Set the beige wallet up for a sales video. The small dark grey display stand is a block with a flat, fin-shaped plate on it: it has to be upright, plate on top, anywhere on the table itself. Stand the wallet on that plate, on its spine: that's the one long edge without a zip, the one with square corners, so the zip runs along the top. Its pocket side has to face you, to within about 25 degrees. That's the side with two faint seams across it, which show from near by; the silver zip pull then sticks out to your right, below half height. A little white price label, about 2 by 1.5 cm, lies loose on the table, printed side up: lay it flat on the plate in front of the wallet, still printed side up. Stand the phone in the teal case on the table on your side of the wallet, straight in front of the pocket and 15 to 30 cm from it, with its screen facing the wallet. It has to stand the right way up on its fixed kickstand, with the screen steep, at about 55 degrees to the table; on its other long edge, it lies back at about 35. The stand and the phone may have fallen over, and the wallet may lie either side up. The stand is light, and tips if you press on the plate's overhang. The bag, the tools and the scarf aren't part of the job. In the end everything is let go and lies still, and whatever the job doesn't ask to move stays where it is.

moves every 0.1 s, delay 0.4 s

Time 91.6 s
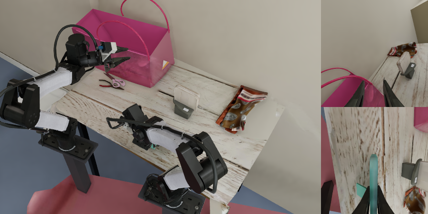C548 R492745434504581558546447571010 L473689487596504526521552417030

R505497504502502496492 L500505499
R505497504502502496492 L501505498
R505497504503502497492 L501504498
R504497504503502497492 L501504498
R505497504502502496492 L501504498
R505497504502502496492 L501504498
R505497504503502496492 L501504498
R504497505503502497492 L501504498
R505497504502502497492 L500504498
R504497504502502497492 L500504498
R504497504502502497492 L500504499
R504497504502502497492 L500503499
R504497504502502497492 L500503499
R504497504502502497492 L500503499
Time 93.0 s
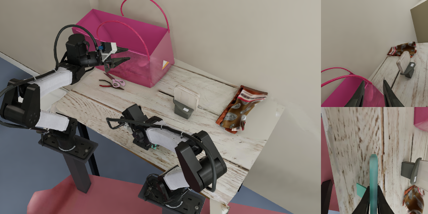C548 R493745434506581558546446570010 L473690487596504526520552417030

R504497504502501497492 L500503499
R503498504502501498492 L500503499
R501498503 L500502500
R501498502
R501498502
R500498502
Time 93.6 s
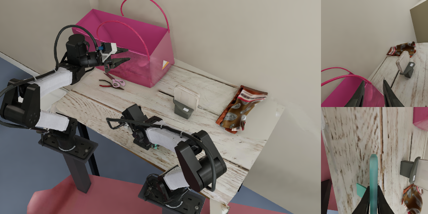C548 R494745434508580559546445570010 L473690487597505526520552417030

R500498502
R500498502
R500498502
R498499505503501501492
R496499508504502502492
R498506505503502502492
R500513501
R502518497
R503521495498501498492
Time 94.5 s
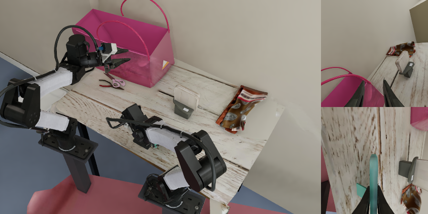C548 R493744436508579561546443568010 L473690487597505525519552417030

R504518494
R503515495
R504512496
R503510496
R503508496
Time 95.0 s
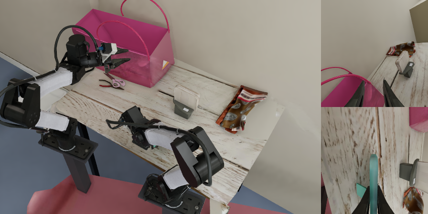C548 R492748437508577563547442566010 L473690487597505525519552417030

R503506496
R503507495498501499492
R504508493497500498492
R504508493497500498492
R504507493497500498492
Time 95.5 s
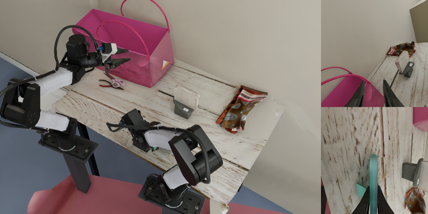C548 R493750437508578563547442566010 L473690487597505525519552417030

R503507494497500498492
R503506495
R502505496
R502505496
R502504496
R502504496
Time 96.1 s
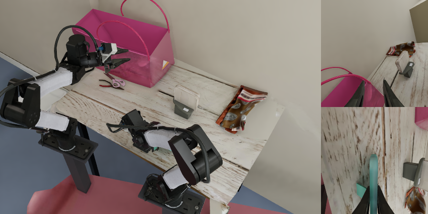C548 R493751436509578562546442567010 L473691487597505525519552417030

R502504496
R502504497
R502504497
R502504496
R502504496
R502504496
R502504497
R502504497
R502504497499500500538
R502504497499500500538
R502504496499500500524
R501504496
R501504496
R500505496
R500503494
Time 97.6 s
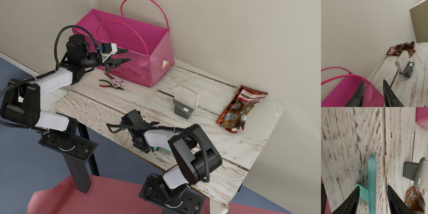C548 R494751436510578561546442567046 L473691487597505525519552417030

R500501493
R499494488
R498487484
R496475482500502503500
R494465484502503505500
R504458490503511510500
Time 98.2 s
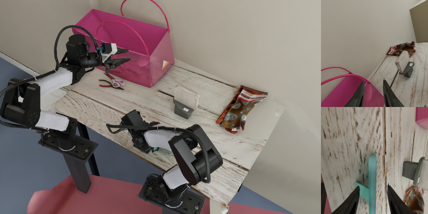C548 R494751435511579561545442568046 L473691487597505525519552417030

R516455494503518513500
R532451501501527518500
R542450505500533521500
R546450507499535523500
R544452505498533524500
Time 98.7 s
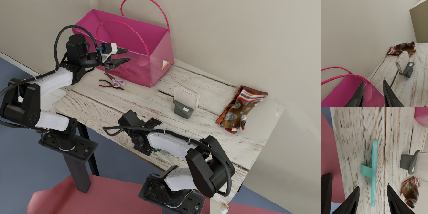C548 R497741426513580558545443569046 L473691487597505525519552417030

R540456505497530524540
R535459506498526523540
R523472507498518520525
R512480506499511516507
R500490504500504512500
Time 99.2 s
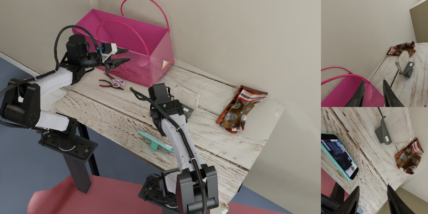C548 R520718428524583550584456532056 L473691487597505525519552417030

R495496503501500509500
R493498502501498507500
R494499501500498505500
R494499501500498505500
R495499501500499504500
